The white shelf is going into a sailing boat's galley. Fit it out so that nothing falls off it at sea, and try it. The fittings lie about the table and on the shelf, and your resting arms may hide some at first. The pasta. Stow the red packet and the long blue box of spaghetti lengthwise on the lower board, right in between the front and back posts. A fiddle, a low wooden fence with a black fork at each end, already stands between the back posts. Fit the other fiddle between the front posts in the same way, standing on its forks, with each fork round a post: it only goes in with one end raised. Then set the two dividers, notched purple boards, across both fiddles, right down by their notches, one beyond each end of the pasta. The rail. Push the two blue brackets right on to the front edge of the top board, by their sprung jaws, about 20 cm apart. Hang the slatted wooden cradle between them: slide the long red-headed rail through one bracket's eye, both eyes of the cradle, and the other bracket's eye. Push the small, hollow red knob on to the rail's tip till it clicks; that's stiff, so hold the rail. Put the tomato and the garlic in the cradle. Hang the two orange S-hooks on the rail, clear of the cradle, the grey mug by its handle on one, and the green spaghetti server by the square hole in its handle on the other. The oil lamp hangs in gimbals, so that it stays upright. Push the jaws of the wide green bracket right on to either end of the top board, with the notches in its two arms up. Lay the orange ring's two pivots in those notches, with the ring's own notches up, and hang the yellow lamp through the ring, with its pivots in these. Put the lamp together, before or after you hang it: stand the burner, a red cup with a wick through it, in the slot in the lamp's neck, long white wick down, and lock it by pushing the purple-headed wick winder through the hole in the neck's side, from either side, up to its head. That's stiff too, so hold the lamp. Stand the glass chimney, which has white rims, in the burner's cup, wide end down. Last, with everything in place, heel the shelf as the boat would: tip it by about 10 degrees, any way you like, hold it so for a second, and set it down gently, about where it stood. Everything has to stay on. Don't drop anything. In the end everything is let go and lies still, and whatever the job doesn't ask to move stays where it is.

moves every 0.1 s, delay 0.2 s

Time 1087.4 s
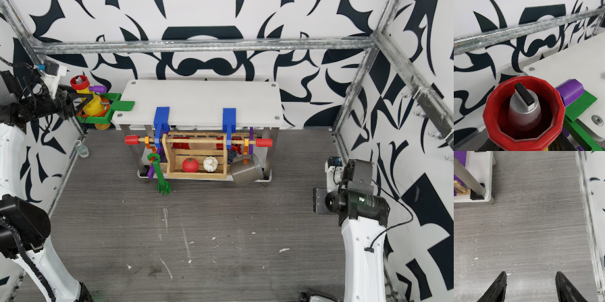C550 R567669347502583556600501495053 L397624410560528575578501437040

L499497499
L500496499
L500496499
L500500499
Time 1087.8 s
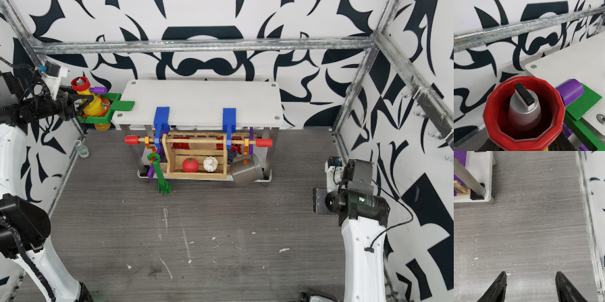C550 R567669347502583556600501495053 L396625410559528575578501438040

L500503499
L500507499
L500507499
L500503499
L500501499
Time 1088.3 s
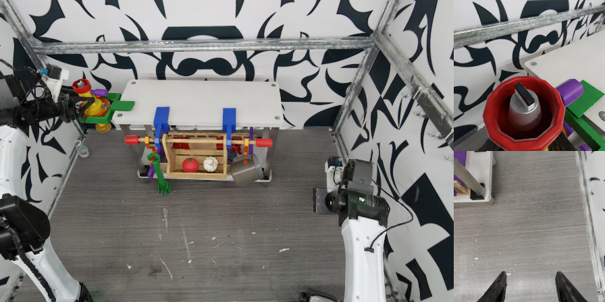C550 R567669347502583556600501495053 L396629410559529575578500438040

L500502499
L500503499
L500506500
L500509500
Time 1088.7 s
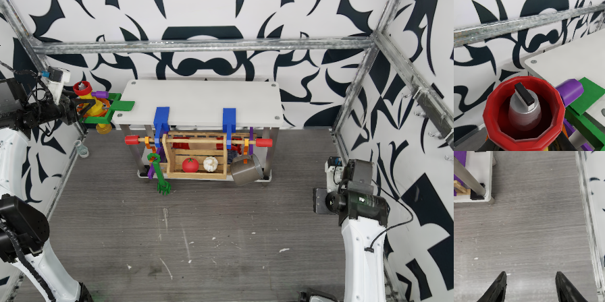C550 R567669347502583556600501495053 L396629410559527576578503438040

L500510500
L500510500
L500510501
L500510501497500498490
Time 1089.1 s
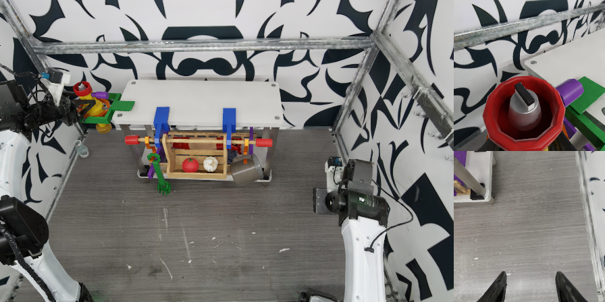C550 R567669347502583556600501495053 L396629410559526577578505438040

L500510501497500498490
L500510501497500498490
L500510501496500498490
L500510501496500498490
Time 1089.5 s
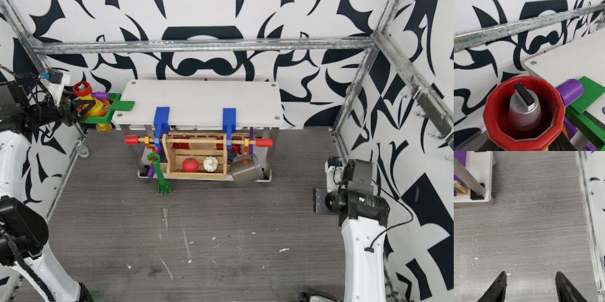C550 R567669347502583556600501495053 L396629410559525577578506438040

L500510501496500498490
L499510501496500498490
L499510501496500498490
L500510501496500498490
L500510501496500498490
L499510501496500498490
L499510501496500498490
L500510501496500498490
L500510501496500498490
L499510501496500498490
L499512501495499498490
L498515501494499498490
L498515501494499498490
L498515501494499498490
L498515501494499498490
L498515501494499498490
L498515501494499498490
L498514501494499498490
L498514501494499498490
L499514501495499498490
L498514501495499499490
L498514501494499498490
L498514501494499498490
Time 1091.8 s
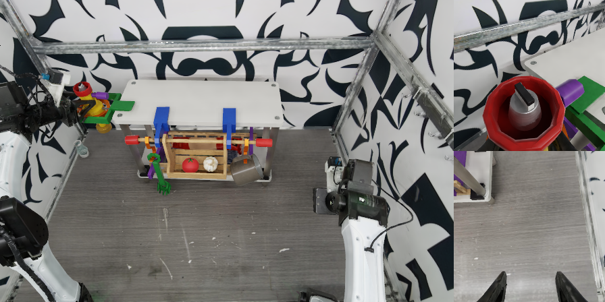C550 R567669347502583556600501495053 L396629410559525577578507438040

L499514501494499498490
L498514501494499498490
L498514501494499498490
L498514501494499498490
L498514502494499498490
L498514501494499498490
L499513501494499498490
L499513501494499498490
L498514501494499498490
L498514501494499498490
L499514501494499498490
L499514501494499498490
L498514501494499498528
L499514501494499498528
L498513501494499498525
L498514501494499498500
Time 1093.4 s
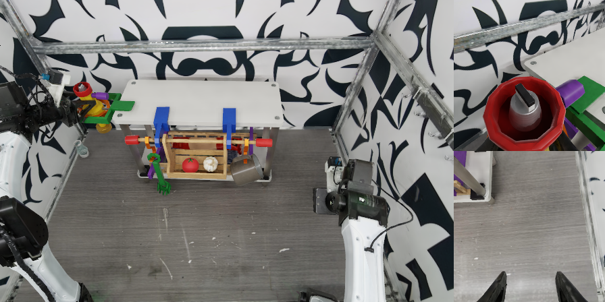C550 R567669347502583556600501495053 L396629410559525577578507438066

L498513501494499498500
L499513501494499498500
L499513501494499498500
L498513501494499498500
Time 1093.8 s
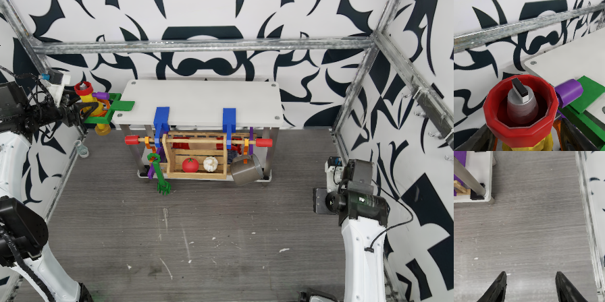C550 R567669347502583556600501495053 L396629409559525577578507438067

L499513501494499498500
L498513502494499498500
L498513501494499498500
L498513501494499498500
L498513501494499498500
L499513501494499498500
L499513501494499498500
L498512502495499499500
L498512502495499499500
L498511502495499499500
L498511502496499499500
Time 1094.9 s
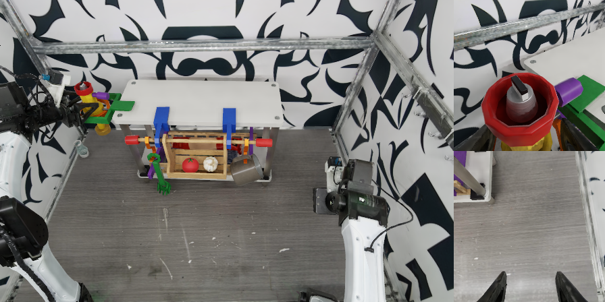C550 R567669347502583556600501495053 L396630409559526577578505438067

L498510503496499499500
L498510503496499499500
L498510503496499499500
L498510503496499499500
L498510503496499499500
L498510503496499499500
L498509503497499499500
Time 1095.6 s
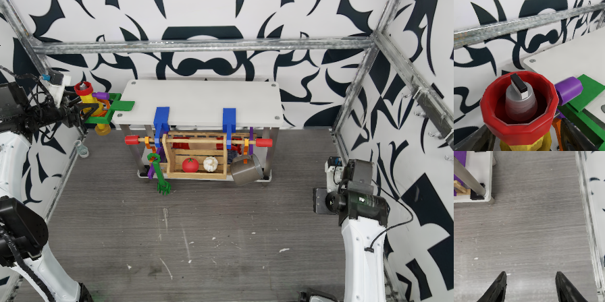C550 R567669347502583556600501495053 L396630409559526576578505438067

L498508503
L498507504
L498507503
L498507503
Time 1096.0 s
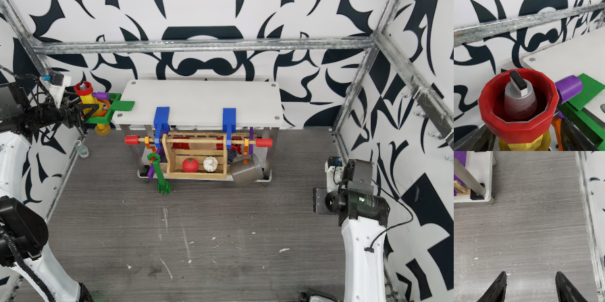C550 R567669347502583556600501495053 L396630409559527576579504438067

L498507503
L498507503
L498507504
L498507503
L498507503
L499506503
L499506503
L497497502501500500500
L495488501504501501500
L488484492504501501500
L483481484504501501500
L478479476
L479472470
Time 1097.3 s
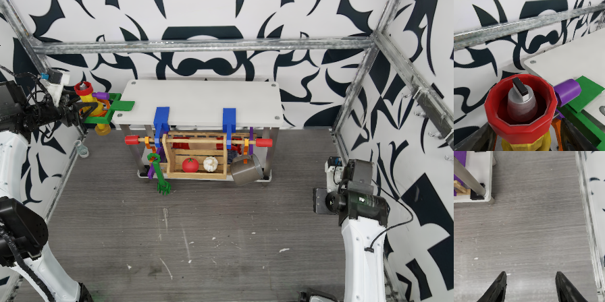C550 R567669347502583556600501495053 L394628408558526577579505438067

L484463465503503501500
L487459463504504501500
L484480465503499500500
L480503468502494499500
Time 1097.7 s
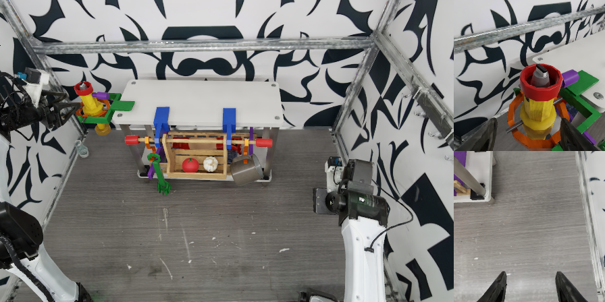C550 R567669347502583556600501495053 L385621401556526578580506440067

L486512477501494499500
L486514488505491501500
L484515497508488503500
L480524498507485502500
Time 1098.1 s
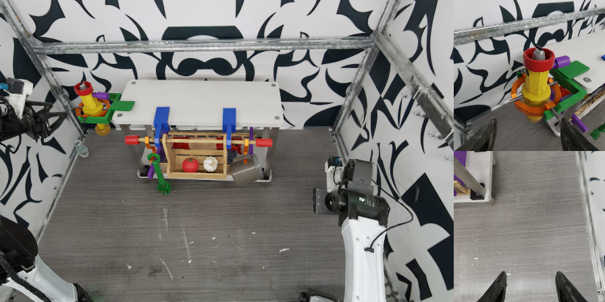C550 R567669347502583556600501495053 L380626394552526581584503446067

L476522503509482503500
L474519506510481504500
L475519508511480504500
L481503507511485505500
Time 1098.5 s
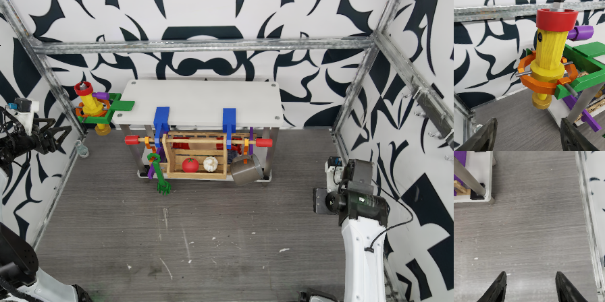C550 R567669347502583556600501495053 L376642392540527588591501458067

L483502509511485505500
L483504510512484505500
L484516511511483504500
L487509509510487503500
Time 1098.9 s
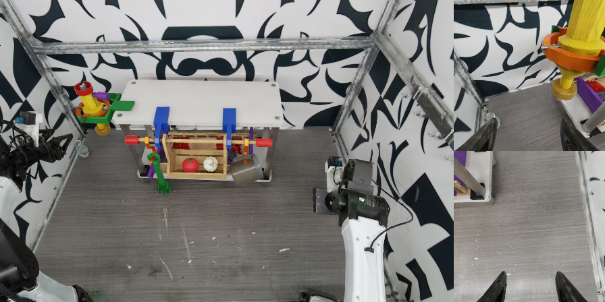C550 R567669347502583556600501495053 L370651394525524594596504473067

L485507512511486503500
L483512516511484503500
L484528518509482501500
L486523515507486501500
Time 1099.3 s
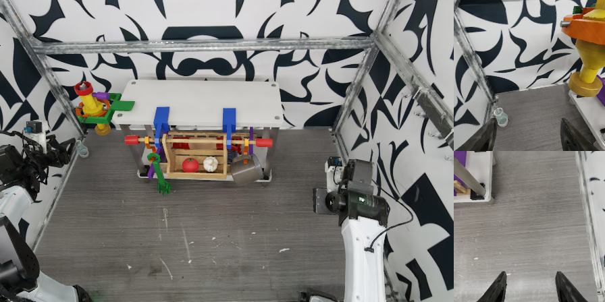C550 R567669347502583556600501495053 L368658396512519597599507486067

L484519515508485501500
L482514516510483502500
L484522518510482502500
L487519514508485501500
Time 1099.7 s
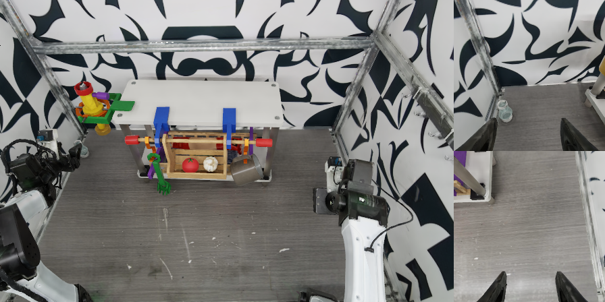C550 R567669347502583556600501495053 L365670401500518598600506499067

L485518514509484501500
L483514515511483501500
L483520518511482501500
L486515514509485501500
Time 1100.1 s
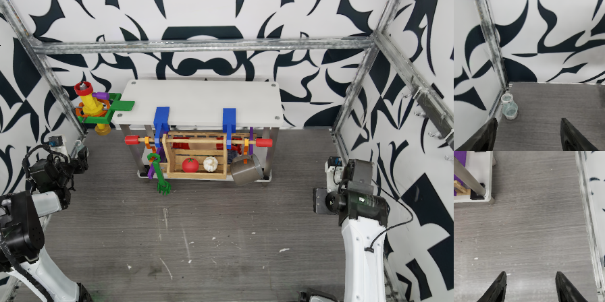C550 R567669347502583556600501495053 L363682406486516598599506513067

L484512515510484501500
L482506518512483502500
L482509521513482502500
L486507516511485501500
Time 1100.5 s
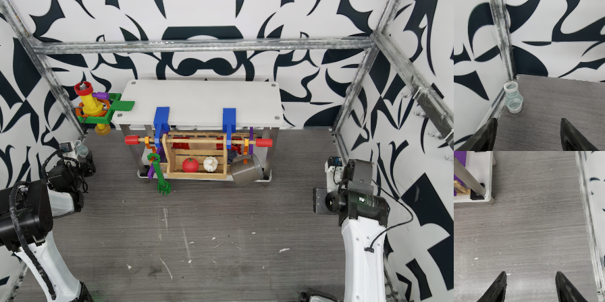C550 R567669347502583556600501495053 L360694410473516595596505526067

L486503513510486501500
L486497512511487501500
L487496513511488501500
L489501510509490500500
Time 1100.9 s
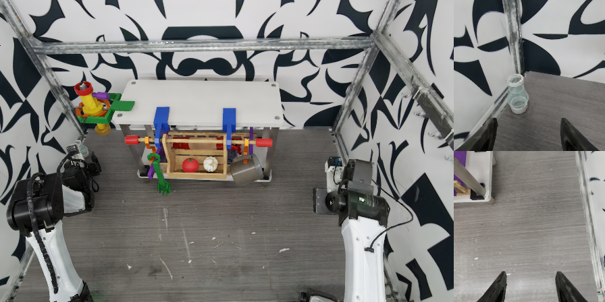C550 R567669347502583556600501495053 L358701415462513592592505538067

L491501507507491500500
L492498506507492500500
L493497506507493500500
L494498506506494500500
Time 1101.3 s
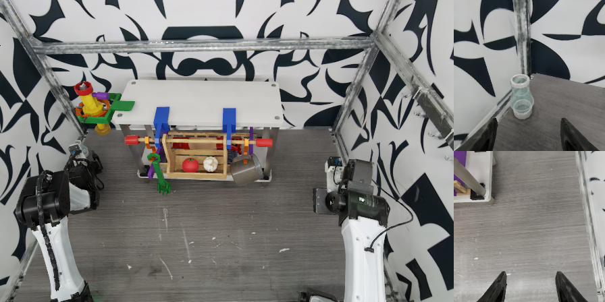C550 R567669347502583556600501495053 L356705417455510589589504545067

L494500506506494500500
L495500506506495500500
L496498505505496500500
L497496503505497500500
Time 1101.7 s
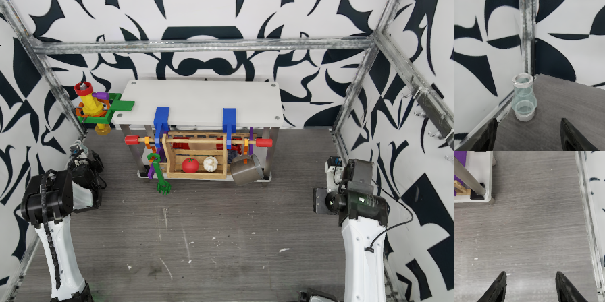C550 R567669347502583556600501495053 L355706419451509587587503549067

L497493502505498501500
L498493502505498501500
L498494502505498501500
L498494502505498501500
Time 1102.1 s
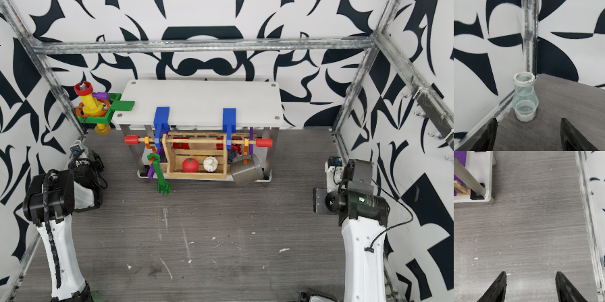C550 R567669347502583556600501495053 L354707419450509586587503550067

L499494503504499501500
L499494503504499501500
L499494503504499501500
L499494503504499500500
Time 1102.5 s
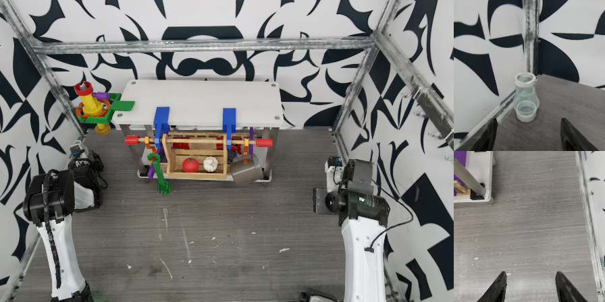C550 R567669347502583556600501495053 L354707419450508586586502550067

L499494503504499500500
L499495503504499501500
L499494503504499501500
L499494503504499501500
L499495503504499501500
L500499505503501500500
L501504506501502500500
L496504513
L490504519
L486502522
L486502521
L484505517
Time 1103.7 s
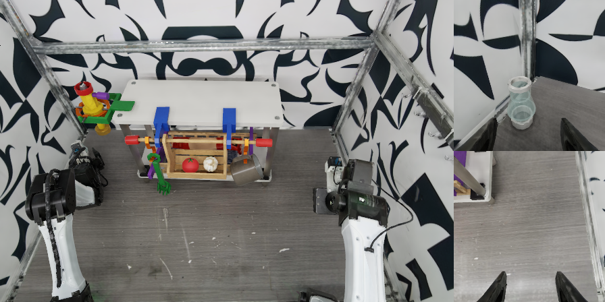C550 R567669347502583556600501495053 L354706424452507587588502548067

L484507515
L486508513
L489507511
L490505510
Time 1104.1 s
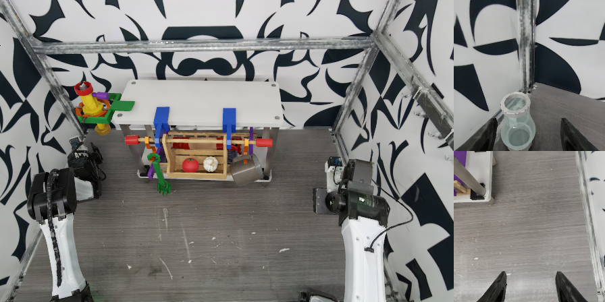C550 R567669347502583556600501495053 L350707429451507587587502549067

L491499504501499500500
L491493499503497500500
L492494497504497500500
L492494497503497501500
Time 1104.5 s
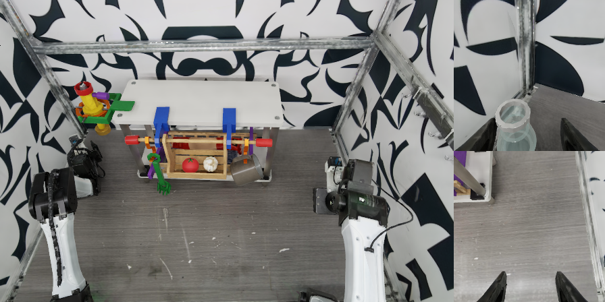C550 R567669347502583556600501495053 L349707431452508587588502548067

L492494498503497501500
L492494498503497501500
L492494498503497501500
L493494498503497501500
L493494498503498501500
L494494498503498500500
L494494499503498500500
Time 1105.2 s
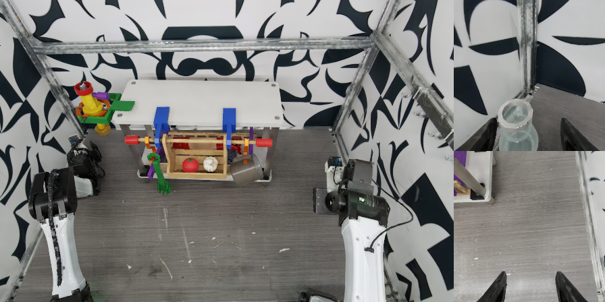C550 R567669347502583556600501495053 L348707431451508587587502549067

L494494499503498501500
L495494499503498501500
L495494499503499501500
L495494499503499501500
L495494499503499501500
L495494499503499500500
L495494499503499500500
L496494499503499501500
L496494499503499501500
L496494499503499501500
L496494499503499501500
L496494499503499500500
L496494499503499500500
L496495499503499500500
L496495500503499501500
L496495500503499501500
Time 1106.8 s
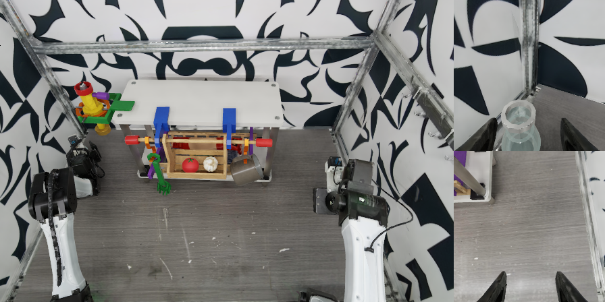C550 R567669347502583556600501495053 L348707431450508586587502550067

L496495499
L496496500
L496497499
L497497500
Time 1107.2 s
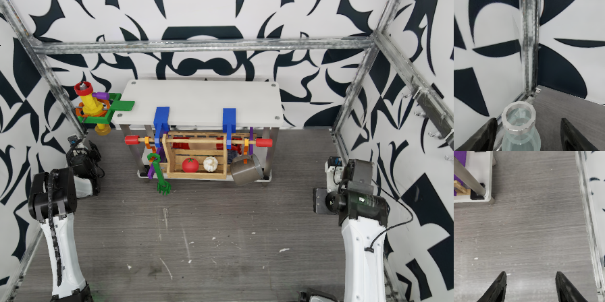C550 R567669347502583556600501495053 L348706431450507586587502550067

L497497500
L497497500
L497497499
L497497499
L497498500
L497499500
L497499500
L497499500
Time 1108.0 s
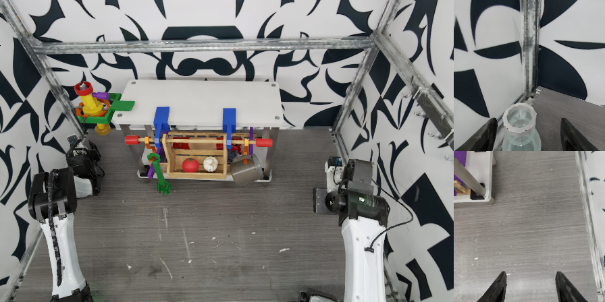C550 R567669347502583556600501495053 L348705431450506586586501550067

L497499500
L497499500
hold
hold
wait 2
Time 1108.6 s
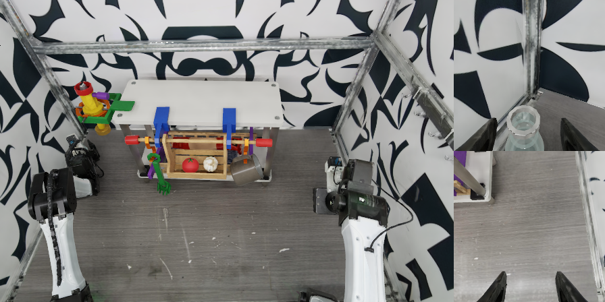C550 R567669347502583556600501495053 L347705431449505586586501551067

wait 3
L501500500500500500494
L501500500500500500494
L501500500500500500488
L501500500500500500488
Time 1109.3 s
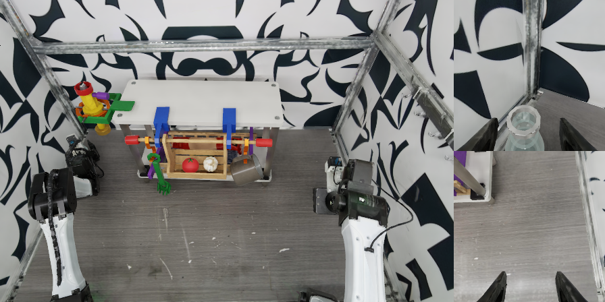C550 R567669347502583556600501495053 L347705431449505586586501551062

L501501500500500500488
L501501500500500500488
L501501500500500499488
L501500500500500499488
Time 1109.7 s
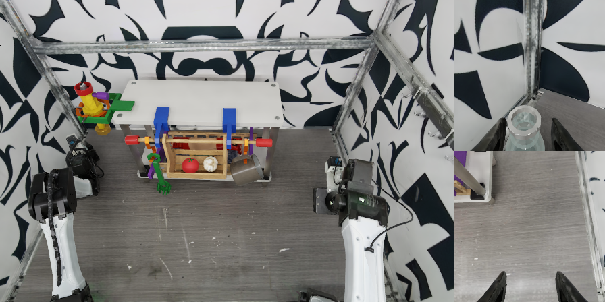C550 R567669347502583556600501495053 L347705431449505586586501551043

L501500500499500500488
L501500500499501500488
L501500500499501500488
L502500500499501500494
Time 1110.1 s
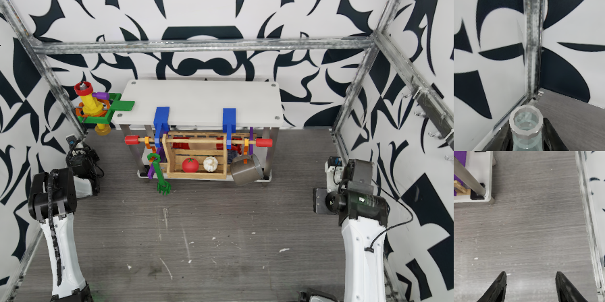C550 R567669347502583556600501495053 L347705431449504586586501551030

L502501500500501499494
L501501500499501499494
L501501500499501500504
L502501500
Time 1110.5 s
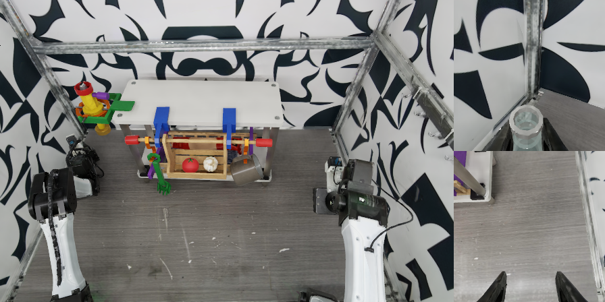C550 R567669347502583556600501495053 L347705431449505586586501551030

hold
L502484500
L502468500
L503453497
L505437494500502500500
L513425482502506500500
L520424471502510501500
L525430463500513501500
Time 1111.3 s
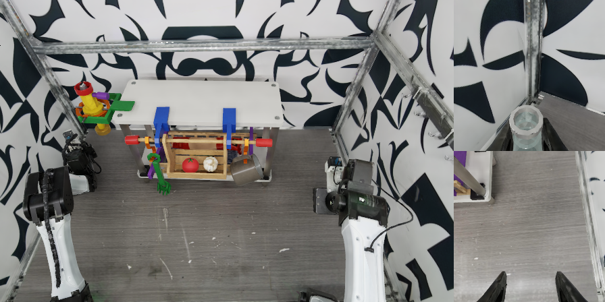C550 R567669347502583556600501495053 L347694429449506586586501551030

L526433462499514501500
L528435462499514501500
L529437462498514502500
L530440462497514502500
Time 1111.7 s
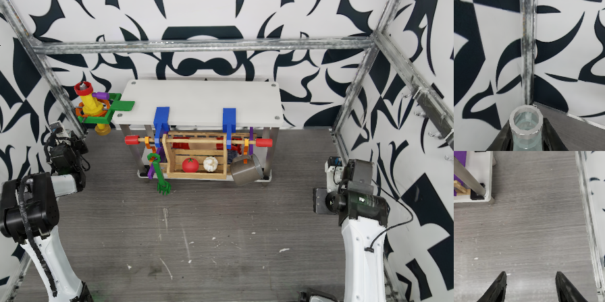C550 R567669347502583556600501495053 L353673418458505591591500542030

L530443463496513502500
L530447462495513501500
L531450462494513501500
L531453461493513501500
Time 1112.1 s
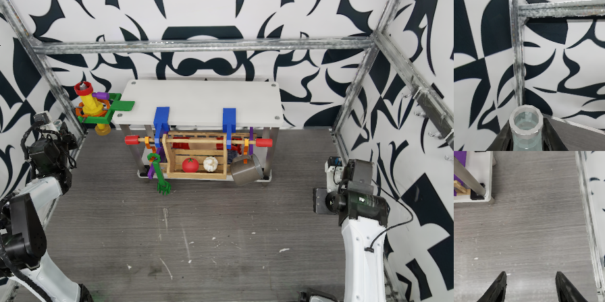C550 R567669347502583556600501495053 L361651407468502595595501532030

L531454462493513501500
L532450463494513501500
L532445464496514501500
L534443462496515501500
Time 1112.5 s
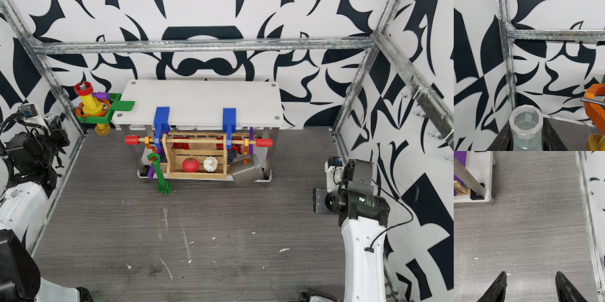C550 R567669347502583556600501495053 L368634397478505597598501522030

L535445462496515501500
L537448461496516500500
L539451461496517500500
L541454461497518500500
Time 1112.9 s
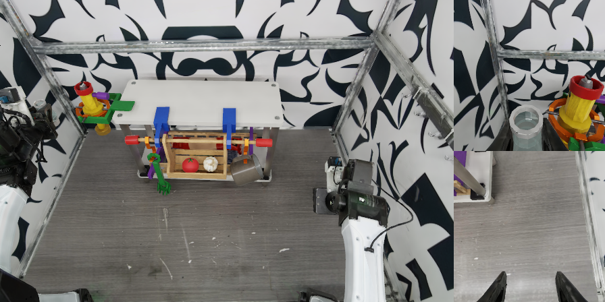C550 R567669347502583556600501495053 L377614388490503599599502510030

L542454460497520500500
L536467474497517500500
L530479488497513500500
L521497496496509499500
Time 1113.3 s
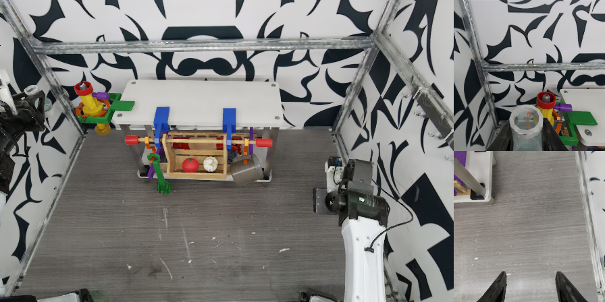C550 R567669347502583556600501495053 L386596379505502600600502495030

L513509501495506499500
L509510499495505499500
L509504496498504500500
L509501494499504501500
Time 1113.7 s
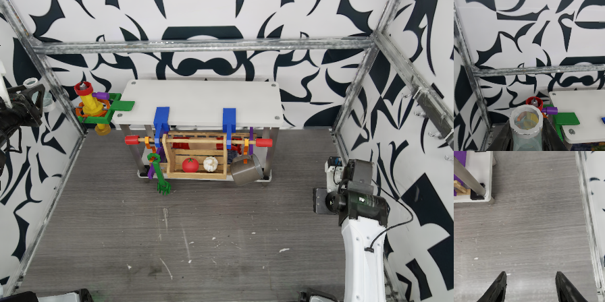C550 R567669347502583556600501495053 L389595379509504599600501491030

L508499494500503501500
L508499494500503501500
L508499494500503501500
L508499494500503501500
L508499494500503501500
L508499494
L506498494
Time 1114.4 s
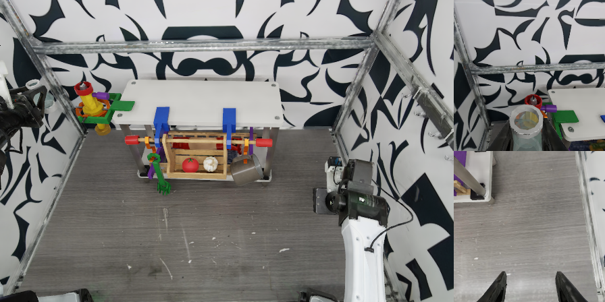C550 R567669347502583556600501495053 L389595379511505599599500489030

L504498495
L503498495
L502498496
L502498496
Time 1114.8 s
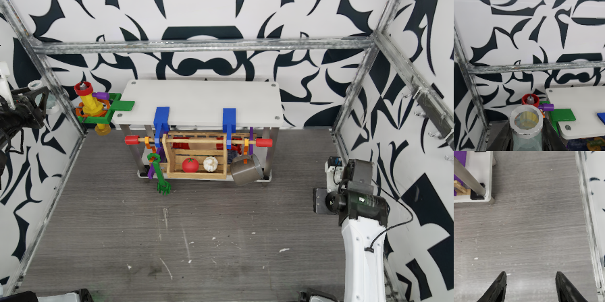C550 R567669347502583556600501495053 L390596379512506599599500488030

L502498496
L502498495
L502498496
L502498496
L502499497
L501500498
L501500498
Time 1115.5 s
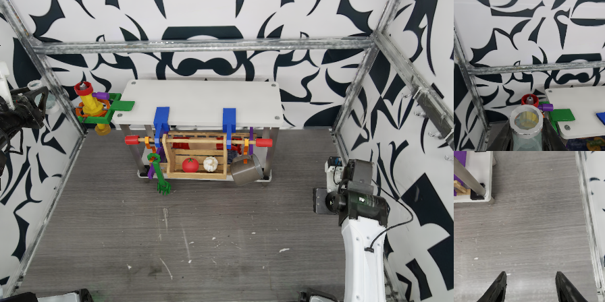C550 R567669347502583556600501495053 L390595378512505599599501488030

L501500498
L501500498
L501500498
L501500498
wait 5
